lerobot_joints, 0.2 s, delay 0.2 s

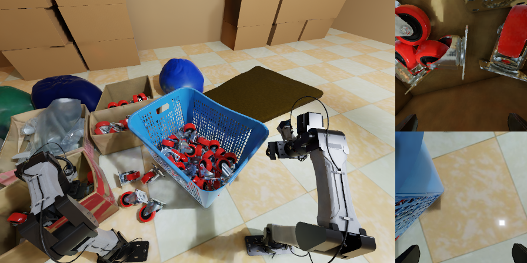R joints -13 78 98 -83 -7 -11, 279 -350 297, 46 2 -89, 1 -100 -2, 92. L joints 45 87 79 -81 -13 32, 161 523 168, -13 18 -97, 22 -95 -21, 91. Camera -90 13 833, 68 -4 -73, -4 -100 1
{"right_j1.pos": -12.7, "right_j2.pos": 77.7, "right_j3.pos": 98.1, "right_j4.pos": -83.5, "right_j5.pos": -7.1, "right_j6.pos": -11.1, "right_grip.pos": 100, "left_j1.pos": 45.2, "left_j2.pos": 86.7, "left_j3.pos": 79.5, "left_j4.pos": -80.7, "left_j5.pos": -12.8, "left_j6.pos": 31.9, "left_grip.pos": 99}

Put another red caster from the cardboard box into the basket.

{"right_j1.pos": -12.7, "right_j2.pos": 77.7, "right_j3.pos": 98.1, "right_j4.pos": -83.5, "right_j5.pos": -7.1, "right_j6.pos": -11.1, "right_grip.pos": 100, "left_j1.pos": 45.1, "left_j2.pos": 88.8, "left_j3.pos": 77.6, "left_j4.pos": -80.3, "left_j5.pos": -13.8, "left_j6.pos": 31.9, "left_grip.pos": 100}
